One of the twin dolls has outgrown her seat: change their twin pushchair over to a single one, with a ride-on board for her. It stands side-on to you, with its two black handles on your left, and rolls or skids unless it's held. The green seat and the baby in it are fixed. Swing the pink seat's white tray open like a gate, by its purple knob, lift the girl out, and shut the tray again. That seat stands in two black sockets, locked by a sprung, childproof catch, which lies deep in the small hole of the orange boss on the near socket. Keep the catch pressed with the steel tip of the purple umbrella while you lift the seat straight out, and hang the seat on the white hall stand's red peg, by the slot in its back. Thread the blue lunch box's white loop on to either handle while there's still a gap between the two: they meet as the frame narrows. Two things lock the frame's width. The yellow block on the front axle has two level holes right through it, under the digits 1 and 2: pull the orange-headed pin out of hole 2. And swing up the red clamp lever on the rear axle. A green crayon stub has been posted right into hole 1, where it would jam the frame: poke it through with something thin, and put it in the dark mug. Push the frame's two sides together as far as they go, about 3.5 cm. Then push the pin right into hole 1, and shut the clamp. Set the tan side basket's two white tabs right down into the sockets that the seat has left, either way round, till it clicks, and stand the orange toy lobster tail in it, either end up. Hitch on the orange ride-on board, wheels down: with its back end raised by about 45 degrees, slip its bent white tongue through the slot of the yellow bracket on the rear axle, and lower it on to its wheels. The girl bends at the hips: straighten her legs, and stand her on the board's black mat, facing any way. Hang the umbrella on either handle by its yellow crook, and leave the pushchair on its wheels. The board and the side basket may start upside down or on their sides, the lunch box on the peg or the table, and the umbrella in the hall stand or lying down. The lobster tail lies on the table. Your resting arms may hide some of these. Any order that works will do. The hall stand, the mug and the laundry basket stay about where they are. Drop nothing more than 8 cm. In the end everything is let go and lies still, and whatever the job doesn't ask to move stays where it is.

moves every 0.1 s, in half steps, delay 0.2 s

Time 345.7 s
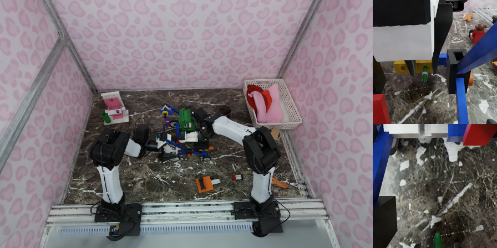C557 R504739368467594502499497600027 L487734368598520503503502400087

hold
R499506498
R497512500
R496516498
R494518499
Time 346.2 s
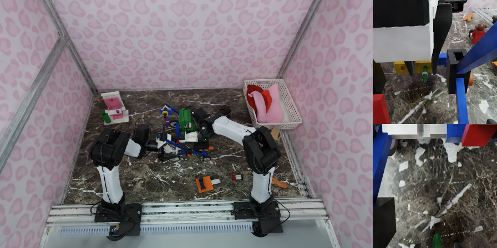C557 R504740368467594502499497600027 L487734368598520503503502400087

R494516502
R494510502
R495506504
R497502503
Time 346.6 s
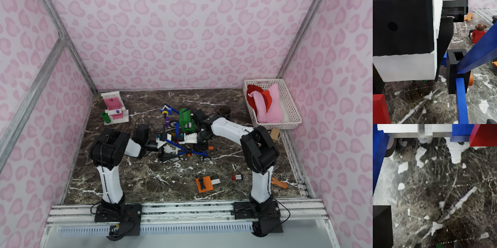C557 R503742368467594502499497600027 L487734368598520503503502400087

hold
hold
hold
R500500500500500500473
